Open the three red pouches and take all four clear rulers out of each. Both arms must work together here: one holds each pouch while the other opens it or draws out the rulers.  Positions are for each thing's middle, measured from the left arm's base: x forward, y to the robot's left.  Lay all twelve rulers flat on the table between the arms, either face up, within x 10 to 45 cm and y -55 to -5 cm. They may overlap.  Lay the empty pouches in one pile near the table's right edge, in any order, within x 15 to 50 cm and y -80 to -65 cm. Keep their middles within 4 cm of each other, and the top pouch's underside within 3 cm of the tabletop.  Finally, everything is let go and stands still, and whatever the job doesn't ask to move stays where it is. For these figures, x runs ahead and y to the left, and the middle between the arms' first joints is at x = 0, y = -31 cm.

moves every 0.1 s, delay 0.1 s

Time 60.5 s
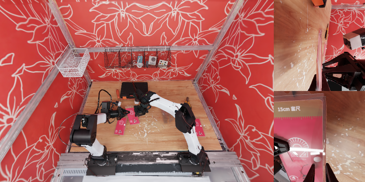C551 R495702353460591489588541524021 L481700359591532526530405512008

R504489499487499545500 L501494501502501498493
R503489501488499546500 L500494502502501498493
R502489502490498545500 L500494502502501498493
R501489501494498531500 L500495502502501498493
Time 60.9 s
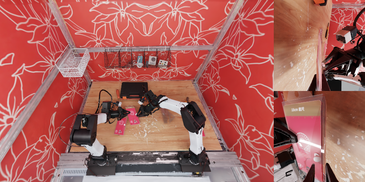C551 R497701352426563478562577514021 L482700358591532525530405512008

R499489501498499517500 L500495502
R499491502501500507500 L500496502
R500495500
R502498499
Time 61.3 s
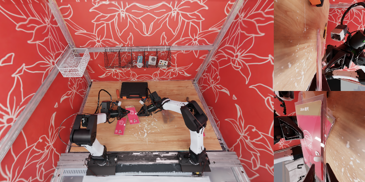C551 R498699353415546475545589510021 L482698359592529525528404510008

R502499499 L501502500
R502499499 L501502500
R502499498 L501502500
R502499498500500499514 L501503500
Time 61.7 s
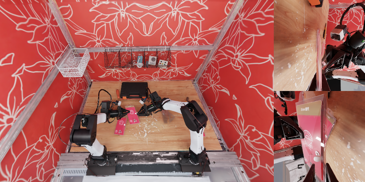C551 R498699354414545475544589510021 L482698359592529526527404510008

R502500498500500499514 L501503500
R502499498500500499510 L500505499
R501497500 L496514498496496504493
R501497499 L496514498496496504493
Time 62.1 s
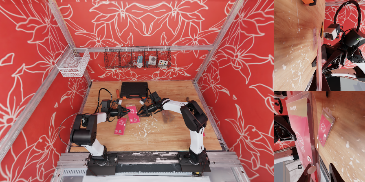C551 R498700353415546475545589510034 L483695360594526523525403506008

R501497500 L496513498496496504493
R500503499 L496513498496496504493
R498509500 L496511499497497503493
R503512503 L497508499498498502493
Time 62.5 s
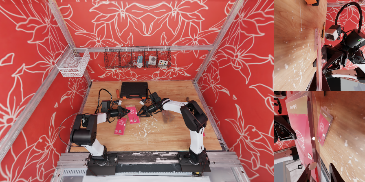C551 R499701352416547474547588508034 L482697359593528525527404508008

R507512506503500502500 L498505500
R511510509503500503500 L499503499
R515510510503500503500
R514509510502500502500
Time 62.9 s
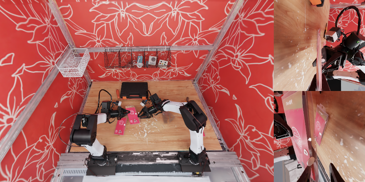C551 R500705352416548474547588509034 L482699359592530526528405510008

R511507508
R505506504501499503500
R501508502500499503500
R499511502500499503500
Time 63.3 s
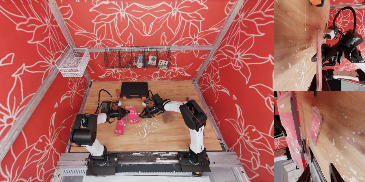C551 R503708353416549475548587510034 L482699359592530526528405510008

R496513503500499503500
R496509503501499503500
R498507503501500503500 L501497500
R501505504 L502496499
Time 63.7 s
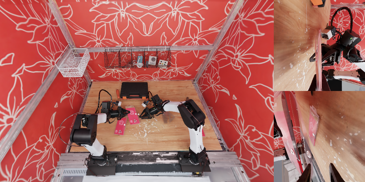C551 R503710353416548474547588510035 L482699359591531526529405510008

R503505505 L502496499
R507495506 L501496500
R510485506 L501496500
R515476505 L501496500
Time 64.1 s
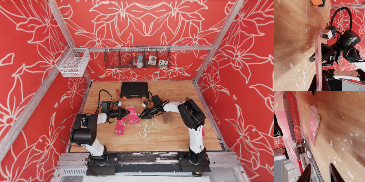C551 R503710353415546474545589511035 L482699359592531526529405510008

R519467505 L501497500
R522464501503501496516 L500498501
R521463496507500491516 L499501502
R514465488510499483529 L498503503499498503493
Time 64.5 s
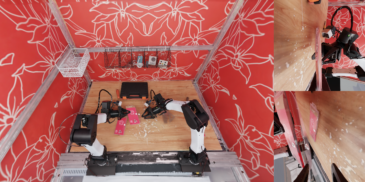C551 R509706352417549473549587507046 L483698358593528524526404509008

R509469482511499477520 L498503503499498503493
R496474475512499471529 L498503503499498503493
R487479471512499468519 L498502503500498502493
R477482473512501465515 L499501503
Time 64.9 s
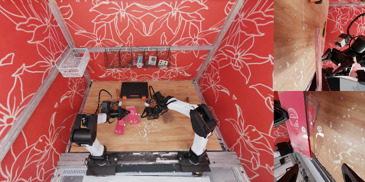C551 R509698344432569477567572518084 L482698358593528524527404510008

R473484478512504464505 L499500502
R474489486510507468500
R478501489507508471500
R490513495504509476500
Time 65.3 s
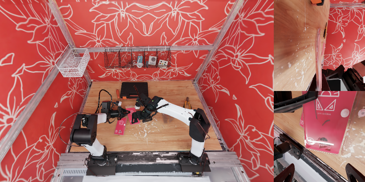C551 R495691334456589485583546531093 L482699359592530525528405511008

R497514501503509481500
R502507505503507489500
R502499507503506495500
R501496507502504498500
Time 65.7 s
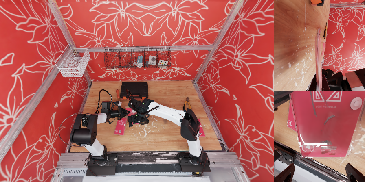C551 R493696332473596488591529528093 L482699359592530525528405511008

R499495507502503500500
R497494506
R496494506501502501500
R496495505
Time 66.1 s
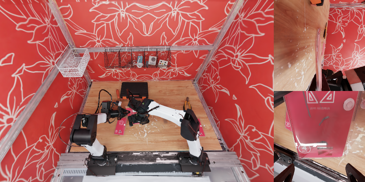C551 R494696332474596490592528527093 L482698359592530525528405510008

R498498504
hold
R501502500
hold
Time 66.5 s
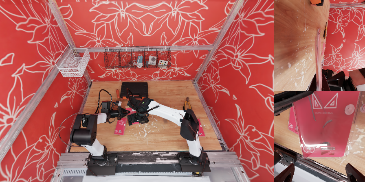C551 R493695333473596491592528526093 L482698359592530525528405510008

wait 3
R501500503
R503500504499500500500
R504500505
R504500505498499499500
R503500503
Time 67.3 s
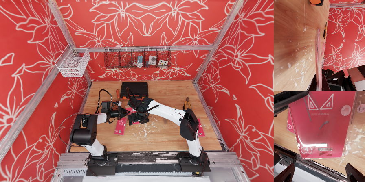C551 R494695334474596490593528525093 L482698359592530525528404510008

hold
R502501498
hold
hold
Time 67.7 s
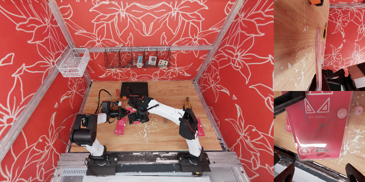C551 R494695335475596490593527525093 L482698359592530525528404510008

hold
R499503498500499501500
R497506497500500502500
R497509497
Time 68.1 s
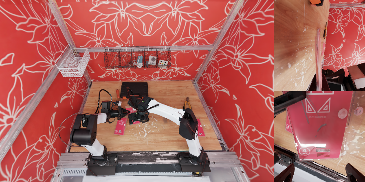C551 R494695335475596490593527526093 L482698359592530525528404510008

R497510496
R495506496
R495506496500500501500
R496505496
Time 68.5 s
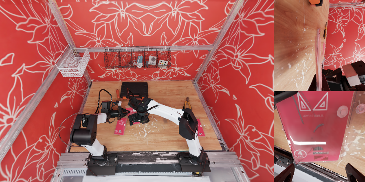C551 R495698334476596489593526526093 L482698359592530525528404508008

R497506497
R497506497
R497506497
R497506497
R497506497
R498504497
R498504496
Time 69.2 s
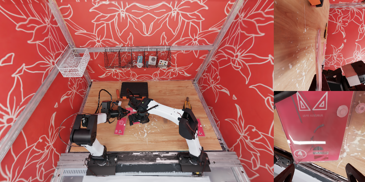C551 R495698334475596489593527526093 L482699359592530526529405508008

R498504496
R498504496
R497507496
R496510495
R496510495
R497509495
R497509495
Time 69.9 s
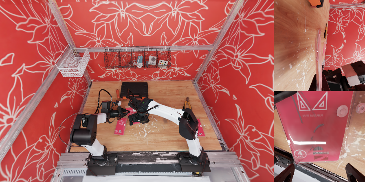C551 R494698335474596490592528526093 L482699359592530526529405509008

R498509494
R498509494
R498509494
R498509494
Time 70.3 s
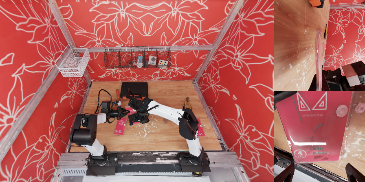C551 R494698335474596490592528526093 L481699360592530526529405509008

R498510494
R498510494
R498510494
R497513494
R496516494
R497515494
R497515494
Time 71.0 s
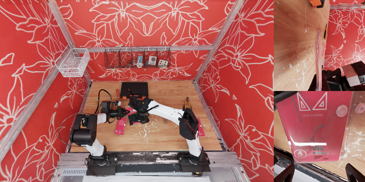C551 R494698335474596490592528526093 L481699359592530526529405510008

R497515494
R497515494
R497514494
R497514494
R497514494
R497514494
R497514494
R497514494
R499505497
R500495500
R498492499
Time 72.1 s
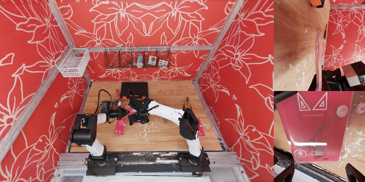C551 R494698334473596489592529526093 L482699359592530526528405510008

R496492499
R496498498 L499503504504499504493
R498501498 L497505506505498505493
R499499498 L496507507505497506493
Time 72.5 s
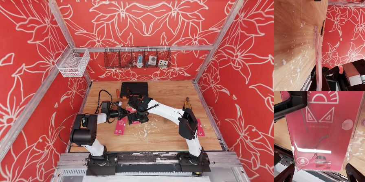C551 R493696335473596489592529526093 L483697357594526522523404514008

R499497498 L495507507505497506493
R499497498 L496507507504496506493
R498497498 L496506505503497505493
R499498499 L497504503501498503493
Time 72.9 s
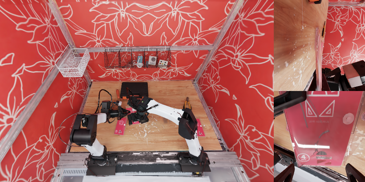C551 R493696334474596488592528526093 L482697359593528524526404511008

R499498500 L498503502
hold
hold
hold
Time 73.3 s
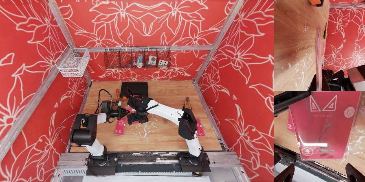C551 R493695334474596489592528526093 L482698359592530525528405510008

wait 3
R499502500
R498503500500500502500
R498506499
R498509498
R499510497499500500500
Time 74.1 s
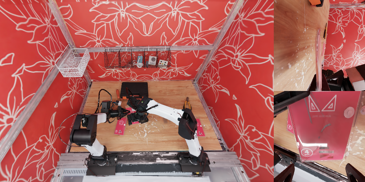C551 R493696334474596489592528526093 L482698359592530525528405510008

R499509497
R500508497
R501509497
R501508497
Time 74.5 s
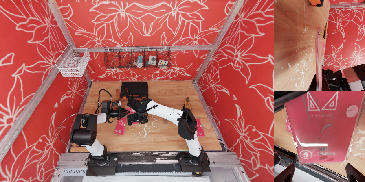C551 R493698334474596489593528526093 L482698359592530525528405510008

R500505498
R500504498
R500504498
R500504498
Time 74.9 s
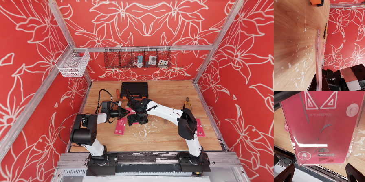C551 R493698333475596489593527526093 L482698359592530525528405510008

R500503499
hold
hold
hold
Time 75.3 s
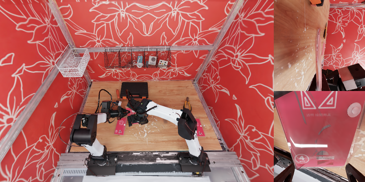C551 R493700333475596489593527526093 L482698359592530525528405510008

hold
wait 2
R501498499500500500495
R501499499500500500495
R501499499500500500495
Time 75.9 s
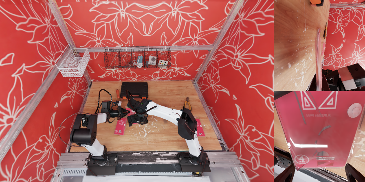C551 R493700333475596489593527526090 L482698359592530525528405510008

R500498500500500500495
R500497500500500500495
R500497500500500500495
R500497501500500500495
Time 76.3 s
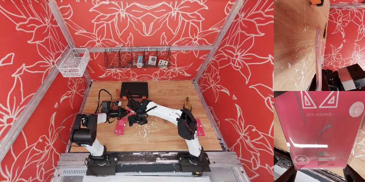C551 R492700333474596488592528526083 L482698359592530525528405511008

R500497501501500500495
R501497501500500499495
R501498501500500499495
R501498501500500499495
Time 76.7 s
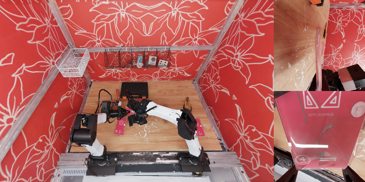C551 R492700333474596488592528526080 L482698359592530525528405511008

R500499501501500500508
hold
hold
hold
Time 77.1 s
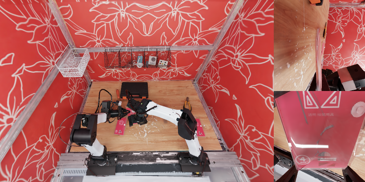C551 R492699333474596488593528525080 L482698359592529524527404511008

L500501499501499501518
L500501499501499501518
L499501500501499501515
L499502499
L500502499
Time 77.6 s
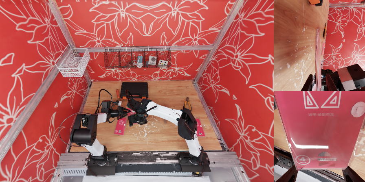C551 R493699333475596489593527526081 L482698359592529525528404510025

hold
R507503505502498501500 L500500500500500500531
R514506511504496502500 L500499500500500500531
R526512515505497501500 L500498500500500500517
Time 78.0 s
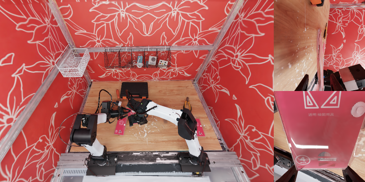C551 R493700333475596488592527527081 L482699359592530525528405510047

R534514521505500500500
R533518520505502500500
R528523516504503500500
R511524503499499505500
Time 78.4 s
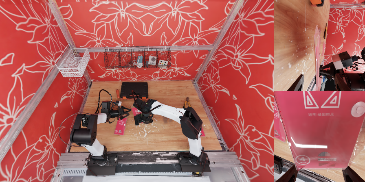C551 R504706337478597490594524526081 L482699359592530525528405510055

R496521494495495511500
R488504493492493521500
R488490494489494529500
R497477498487496535500
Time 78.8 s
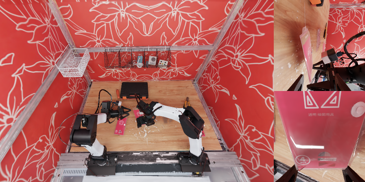C551 R507713336472595485591531527081 L482698359592530525528405510055

R502467502487497539500
R506465504488498541500
R508467505489498541500
R513475503490499537500
